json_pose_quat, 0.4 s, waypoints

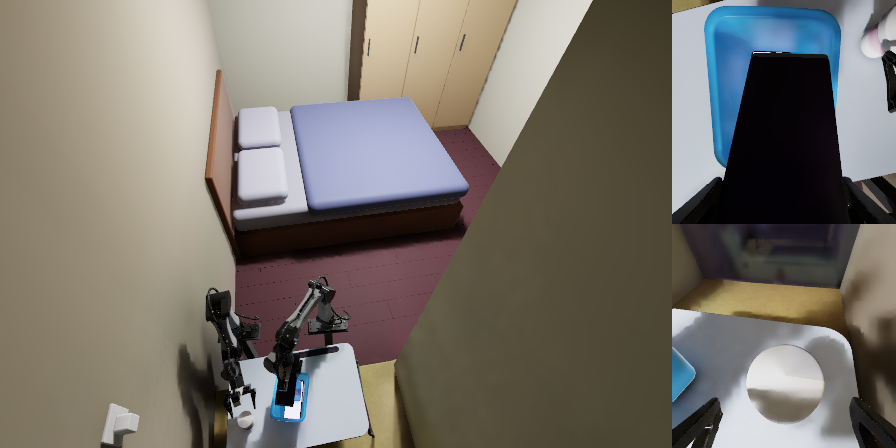R 377 -155 86, 87 24 -43, 26 -97 -1, 92. L 283 44 195, 29 -5 -96, -14 -99 1, 80. Camera 714 210 1604, -67 6 -74, 9 100 0
{"right": {"position": [0.377, -0.155, 0.086], "rotation": [0.073, -0.840, -0.110, -0.527], "gripper": 0.092}, "left": {"position": [0.283, 0.044, 0.195], "rotation": [0.017, 0.986, -0.070, 0.148], "gripper": 0.080}}

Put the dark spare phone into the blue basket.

{"right": {"rotation": [0.073, -0.839, -0.110, -0.528], "gripper": 0.093}, "left": {"position": [0.298, 0.051, 0.201], "rotation": [-0.008, 0.982, -0.052, 0.184], "gripper": 0.061}}
